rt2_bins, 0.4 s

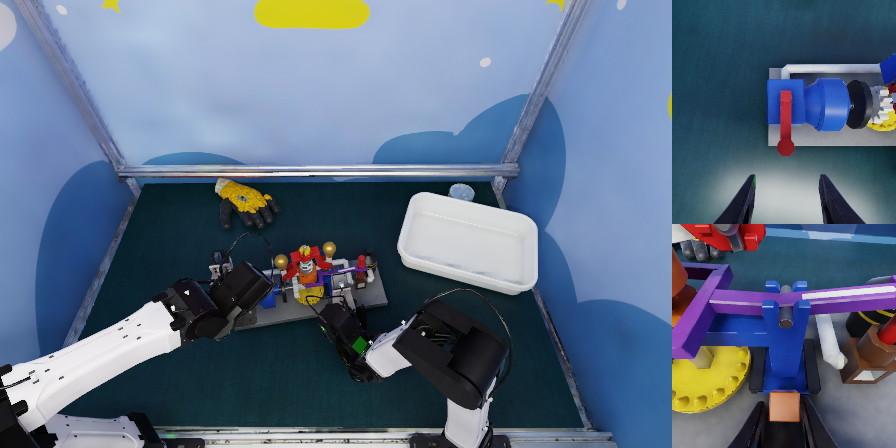R 329 -67 36, 87 15 -46, 17 -99 0, 25. L 253 150 157, 56 10 -82, 16 -99 0, 46. Camera -125 -58 883, 64 -1 -77, -1 -100 0

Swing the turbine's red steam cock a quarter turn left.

0 128 128 128 128 128 128 192 128 128 128 128 128 128 132
